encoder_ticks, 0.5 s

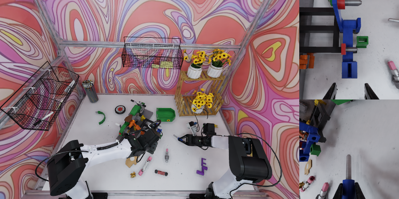R joints -6 97 38 -5 -54 -2, 315 -202 38, 34 78 -53, 32 -62 -71, 15. L joints -57 95 60 -21 -17 -23, 270 -9 89, 54 -28 -79, -47 -88 -1, 36. Camera -90 15 818, 70 -1 -72, 0 -100 2
1979,3148,2475,1987,1437,2024,15,1404,3131,2736,1808,1856,1790,36

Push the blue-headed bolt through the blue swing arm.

2030,3269,2628,1844,1287,1782,0,1404,3131,2736,1808,1856,1790,38
